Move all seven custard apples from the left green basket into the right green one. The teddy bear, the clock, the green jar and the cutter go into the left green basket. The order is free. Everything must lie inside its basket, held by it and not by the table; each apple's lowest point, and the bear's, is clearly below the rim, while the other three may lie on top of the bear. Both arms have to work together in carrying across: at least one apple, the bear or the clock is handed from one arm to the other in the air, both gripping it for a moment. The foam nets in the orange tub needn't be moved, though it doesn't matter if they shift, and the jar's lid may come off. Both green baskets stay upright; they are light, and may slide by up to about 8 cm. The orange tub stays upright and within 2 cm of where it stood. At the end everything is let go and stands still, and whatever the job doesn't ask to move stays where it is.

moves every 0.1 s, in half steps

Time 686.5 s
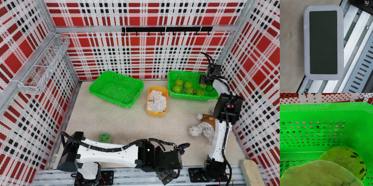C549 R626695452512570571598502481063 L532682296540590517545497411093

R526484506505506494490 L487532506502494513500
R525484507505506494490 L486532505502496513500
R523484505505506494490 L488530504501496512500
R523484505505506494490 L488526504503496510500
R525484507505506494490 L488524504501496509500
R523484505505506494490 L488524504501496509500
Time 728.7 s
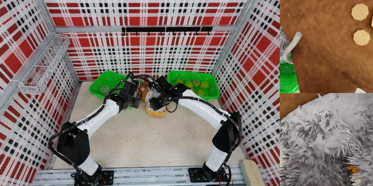C549 R523672378473588540584501555073 L496673388527572564593498463022

R500500500500498500535 L496506505
R503502498 L494510502498500504494
R507504495 L494508499
R507506493 L494504499
R500500500500500500500 L500500500500500500500
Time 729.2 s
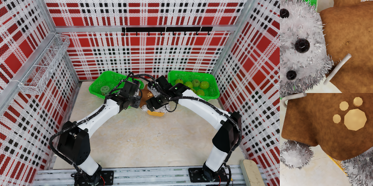C549 R522671379471587541583501555092 L496673389527572564593499462000

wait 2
R504504495
R505506494
R505506494
R505506494
R505506494
R507506493
R505506494
R505506494
R522494482494500495500 L488492484497500502514
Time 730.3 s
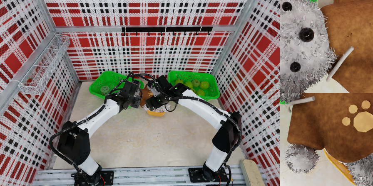C549 R522671380470586542583502555092 L496673388527572564593499462002

R538484471493500493500 L474486467493500505509
R574458462497506495500 L467466450489480498526
R604430460503512500500 L462440436487460489518
R643438469510528503500 L501432440488436477528
R663464477514538502500 L542432448488420469518
